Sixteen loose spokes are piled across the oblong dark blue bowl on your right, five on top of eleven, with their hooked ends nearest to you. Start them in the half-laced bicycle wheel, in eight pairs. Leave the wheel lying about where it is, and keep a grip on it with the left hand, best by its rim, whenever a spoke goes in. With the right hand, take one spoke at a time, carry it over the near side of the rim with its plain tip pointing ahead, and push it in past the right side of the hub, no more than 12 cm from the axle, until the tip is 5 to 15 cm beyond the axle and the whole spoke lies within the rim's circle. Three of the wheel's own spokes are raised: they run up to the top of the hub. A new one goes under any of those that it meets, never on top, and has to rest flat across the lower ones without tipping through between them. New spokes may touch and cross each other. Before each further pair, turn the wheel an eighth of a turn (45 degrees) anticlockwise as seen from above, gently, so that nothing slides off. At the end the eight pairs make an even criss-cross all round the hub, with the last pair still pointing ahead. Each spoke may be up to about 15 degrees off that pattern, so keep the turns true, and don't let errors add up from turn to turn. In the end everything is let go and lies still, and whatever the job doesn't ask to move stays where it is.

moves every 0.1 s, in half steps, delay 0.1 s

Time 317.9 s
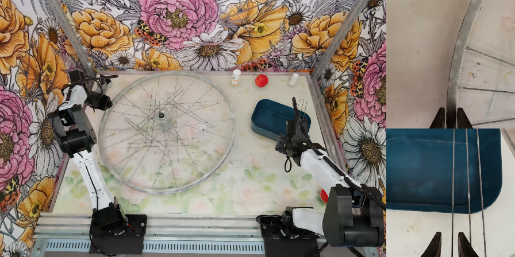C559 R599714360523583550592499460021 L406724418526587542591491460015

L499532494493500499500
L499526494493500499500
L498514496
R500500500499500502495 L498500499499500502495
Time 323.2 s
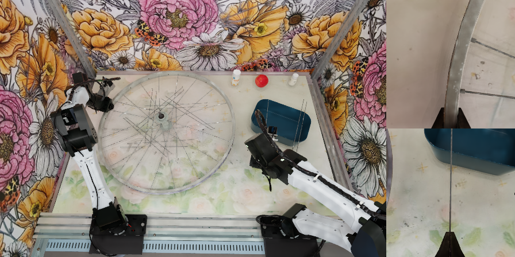C559 R568703343516582555597496478001 L407729418526588539591490461012

R453506479501498493500
R452504477501500493500
R452504477502498491500
R447504474502498491500
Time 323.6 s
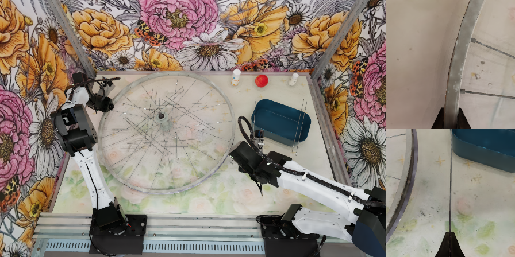C559 R556703340513581557599495484001 L407729418526588539591490461012

R449504470502498491500
R444504471501496488500
R442506470503496490500
R444510468503496490500
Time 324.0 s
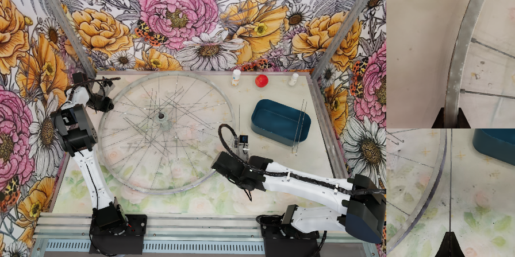C559 R544702335510581558599495490001 L407729418526588539591490461012

R442512464503496487500
R466512476501500488500
R465512477503500490500
R463512473504500488500
